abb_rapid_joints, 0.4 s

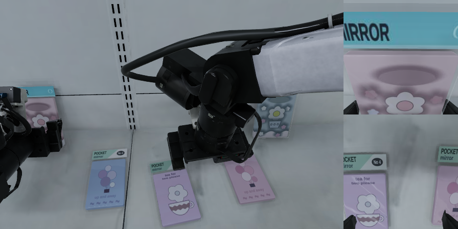R joints 47 110 82 -52 10 37, 294 -37 81, 25 2 -97, 16 -99 2, 91. L joints 3 107 24 64 2 0, 417 325 67, 95 1 -32, 1 -100 1, 87. Camera 0 36 470, 74 -3 -67, -4 -100 0
T_ROB_R: MoveAbsJ [46.7,109.7,82.4,-52.3,10.2,36.5], vmax, fine, tool0;
T_ROB_R: g_MoveTo 90.9;
T_ROB_L: MoveAbsJ [2.9,107.4,23.8,64.5,2.5,0.4], vmax, fine, tool0;
T_ROB_L: g_MoveTo 87.2;

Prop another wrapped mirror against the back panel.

T_ROB_R: MoveAbsJ [49.9,129.0,105.2,-67.3,0.2,40.1], vmax, fine, tool0;
T_ROB_R: g_MoveTo 91.8;
T_ROB_L: MoveAbsJ [3.7,107.2,24.6,65.4,3.6,1.2], vmax, fine, tool0;
T_ROB_L: g_MoveTo 74.1;
